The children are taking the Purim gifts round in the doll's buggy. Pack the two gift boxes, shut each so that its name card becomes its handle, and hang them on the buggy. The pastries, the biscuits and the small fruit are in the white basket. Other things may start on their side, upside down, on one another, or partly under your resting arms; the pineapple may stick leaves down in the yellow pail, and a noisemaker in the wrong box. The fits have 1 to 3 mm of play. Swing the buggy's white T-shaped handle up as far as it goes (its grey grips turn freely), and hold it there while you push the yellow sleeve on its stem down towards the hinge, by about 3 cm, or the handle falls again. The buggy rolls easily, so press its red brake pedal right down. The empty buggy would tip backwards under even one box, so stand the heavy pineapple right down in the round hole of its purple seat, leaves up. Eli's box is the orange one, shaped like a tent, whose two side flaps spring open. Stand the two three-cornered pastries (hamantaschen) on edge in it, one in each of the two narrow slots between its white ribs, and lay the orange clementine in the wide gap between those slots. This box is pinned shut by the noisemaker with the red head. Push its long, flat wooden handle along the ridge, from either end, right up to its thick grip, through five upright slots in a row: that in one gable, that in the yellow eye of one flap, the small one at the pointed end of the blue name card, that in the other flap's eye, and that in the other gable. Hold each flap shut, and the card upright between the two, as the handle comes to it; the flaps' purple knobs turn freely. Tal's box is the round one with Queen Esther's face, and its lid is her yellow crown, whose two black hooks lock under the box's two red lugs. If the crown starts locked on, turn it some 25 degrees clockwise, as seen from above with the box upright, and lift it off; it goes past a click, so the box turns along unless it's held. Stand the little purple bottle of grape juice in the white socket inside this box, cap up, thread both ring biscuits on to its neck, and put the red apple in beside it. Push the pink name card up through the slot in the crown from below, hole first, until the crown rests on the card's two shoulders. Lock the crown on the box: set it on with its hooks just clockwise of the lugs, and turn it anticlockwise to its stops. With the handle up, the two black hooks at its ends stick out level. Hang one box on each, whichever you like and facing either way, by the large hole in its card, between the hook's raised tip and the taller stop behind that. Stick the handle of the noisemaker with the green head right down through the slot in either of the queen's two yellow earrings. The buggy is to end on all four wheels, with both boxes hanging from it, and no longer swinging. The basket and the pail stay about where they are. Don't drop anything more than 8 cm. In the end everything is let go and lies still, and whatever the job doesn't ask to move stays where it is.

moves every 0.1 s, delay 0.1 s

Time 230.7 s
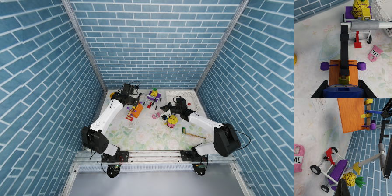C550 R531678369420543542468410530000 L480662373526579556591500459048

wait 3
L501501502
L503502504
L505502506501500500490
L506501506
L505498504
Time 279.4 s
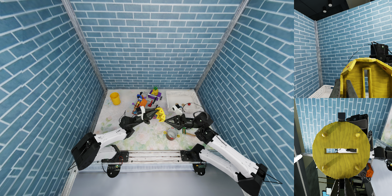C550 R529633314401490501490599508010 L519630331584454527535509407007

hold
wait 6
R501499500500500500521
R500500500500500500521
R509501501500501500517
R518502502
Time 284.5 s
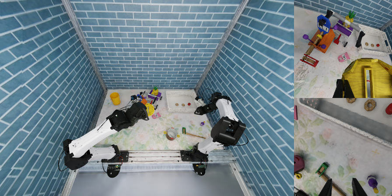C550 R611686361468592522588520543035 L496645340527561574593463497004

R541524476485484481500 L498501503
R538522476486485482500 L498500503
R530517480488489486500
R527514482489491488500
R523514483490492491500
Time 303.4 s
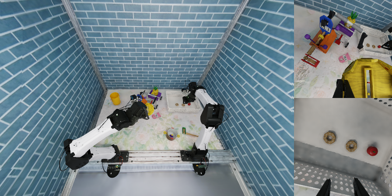C550 R600697398498596526595493530039 L495645341525562574593463500004

R534512522503514504500
R531511519503512504500
R527508517503511503500
R522504515504509503500
R518501514504507503500
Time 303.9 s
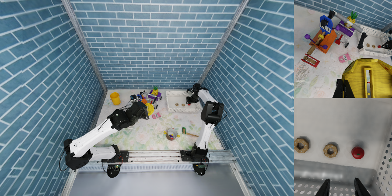C550 R613705403500597525599496514041 L495645341525562574593463500004

R515499512504506502500
R514498512504505502500
R512498511503504502500
R512498510503504502500
R511498510503504502500
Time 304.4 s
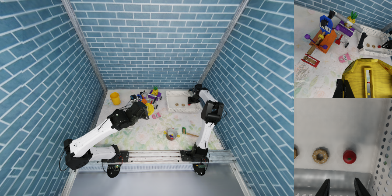C550 R617708405500597525600498508041 L495645341525562574593463500004

R511498508503504502500
R510498509503504502500
R508496508503503502500
R506494508503502501500
R505493507503501501500
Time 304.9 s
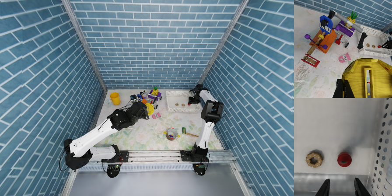C550 R620710406500597525600498505041 L495645341525562574593463500004

R504493507503501501500
R504494506503501501500
R504494505503501501500
R504495504
R503496503
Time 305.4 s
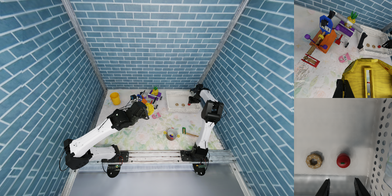C550 R620709407500596526600499504041 L495645341525562574593463500004

R501497503
R500498502
hold
hold
hold
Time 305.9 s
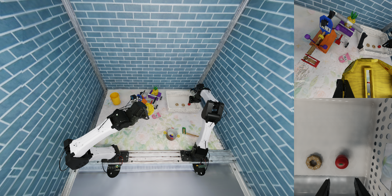C550 R621708408500596528600499503041 L495645341525562574593463500004

hold
R498508503
R497516506
R497516506
R497520505
R497519504
R497518504
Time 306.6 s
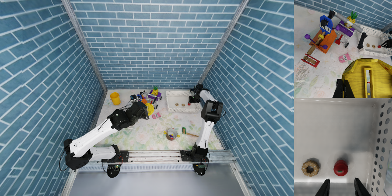C550 R622712410500596529600499503041 L495645341525562574593463500004

R497517502
R496517501
R496516500
R496517499
R496518498497499500500
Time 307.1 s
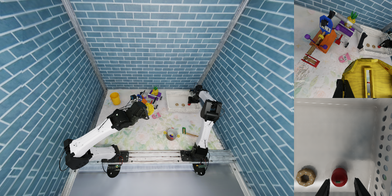C550 R622715412500595530600499502041 L495645341525562574593463500004

R496518497497499500500
R495515496497499500500
R496511496
R496509495
R496509495
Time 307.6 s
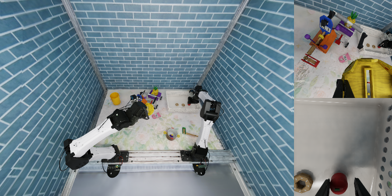C550 R622718413500595530600499502041 L495645341525562574593463500004

R495509495
R495509495497499500500
R496509495
R497506496
R497503498
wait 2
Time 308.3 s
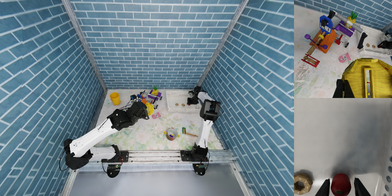C550 R621720412500596528600500503041 L495645341525562574593463500004

hold
hold
hold
R501499499500500500481
R501499499500500500481
R501500499500500500489
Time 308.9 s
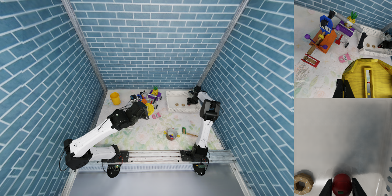C550 R621720412500596528600499503031 L495645341525562574593463500004

R500500499500500500493
R500500499500500500493
R501500499500500500494
R500500499500500500504
R500500499500500500490
hold
R501500499500500500504
R500487499
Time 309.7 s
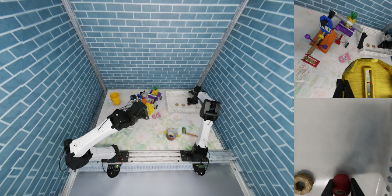C550 R621720412500596528600499503029 L495645341525562574593463500004

R500475499
R491456495501501500500
R483437494504502500500
R468428490509504499500
R455423488513506499500
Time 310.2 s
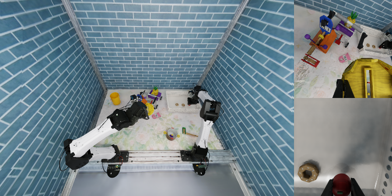C550 R619714408500597525600500502029 L495645341525562574593463500004

R448430481514508500500
R449441481514510501500
R459454482513511501500
R467462484513511501500
R471465485514510500500
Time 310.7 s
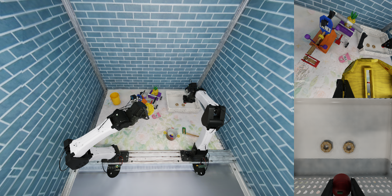C550 R598695398501594535600500498029 L495645341525562574593463500004

R482471493512509500500
R482471492513508500500
R480472490514508501500
R475473481514508501500
R480472490513506501500
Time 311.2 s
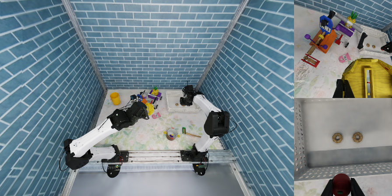C550 R588691389503591541600500492029 L495645341525562574593463500004

R481472490515507501500
R482476487515508501500
R478479478515509501500
R482477488514507502500
R484476489514508502500
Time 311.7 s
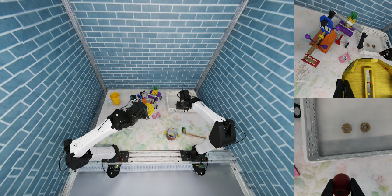C550 R578688377505587548599500489029 L495645341525562574593463500004

R484480486514508502500
R481483477513508501500
R484482484512507502500
R487482485512508502500
R488487481510509502500
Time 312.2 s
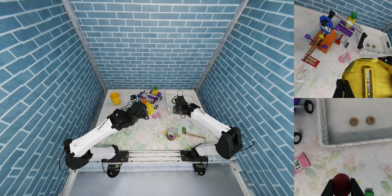C550 R569686367506583555599502487029 L495645341525562574593463500004

R484490473510508502500
R488488481509507502500
R494492479506508502500
R495497476504509501500
R493502467503508500500
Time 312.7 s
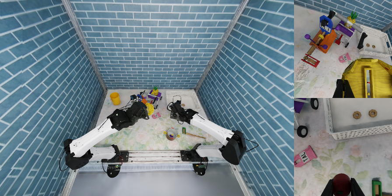C550 R563687357507580559599503484029 L495645341525562574593463500004

R495499476503507501500
R501502477501507501500
R502505475500507501500
R500510468498506500500
R500505476499505500500
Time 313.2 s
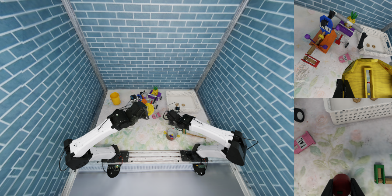C550 R559693344509583556598501482029 L495645341525562574593463500004

R502506479499506500500
R502507480499505500500
R501510477498504500500
R501508480498504500500
R501504486499504501500
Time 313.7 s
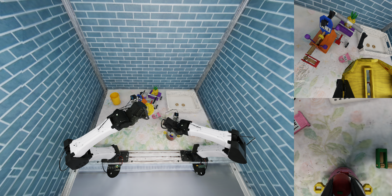C550 R558700334510586550598499481029 L495645341525562574593463500004

R501505492500504501500
R501506495500503501500
R500507497
R497505499
R496505499
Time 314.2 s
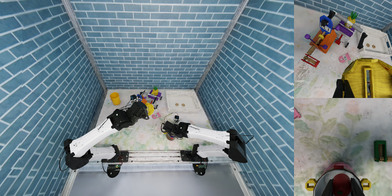C550 R560704330513587548598497479029 L495645341525562574593463500004

R495504500
R495504500
R495502501
R495499502
R495497502
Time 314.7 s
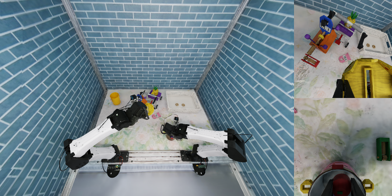C550 R560707329513587548598497479029 L495645341525562574593463500004

R495496502
R496496502
R497496502
R497496502
R497496502
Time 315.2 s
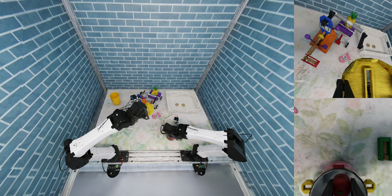C550 R559707329512587548598498478029 L495645341525562574593463500004

R497496502
R498496503
R498496503
R499497502
R500498502
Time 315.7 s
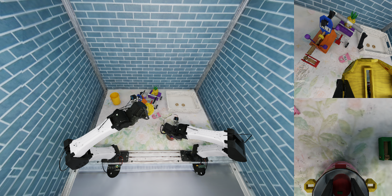C550 R558706329512587549598499478029 L495645341525562574593463500004

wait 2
R500505501
R500509501
R500512501
R502512500
R504513499
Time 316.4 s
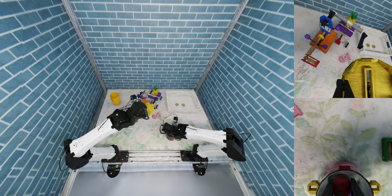C550 R557707330511586549598501478029 L495645341525562574593463500004

R505514499
R505515498
R505515498
R504512499
R505509499
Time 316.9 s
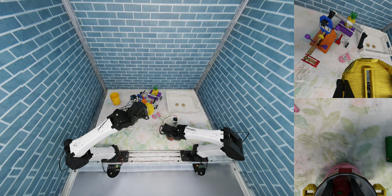C550 R557711330511586549598501478029 L495645341525562574593463500004

R505507499
R506507498
R506506497
R506506497498500497500
R505505498
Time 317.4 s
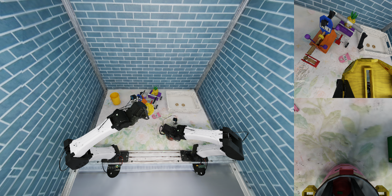C550 R557712330510586550598501478029 L495645341525562574593463500004

R504503499
R502502498
R501501499
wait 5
R501501499500499500514
R501501499500499500505
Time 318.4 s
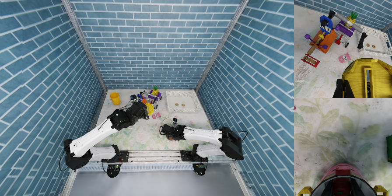C550 R557712330511586549598500478030 L495645341525562574593463500004

R500499498
R499498496
R497496496
R498494496
R498492495
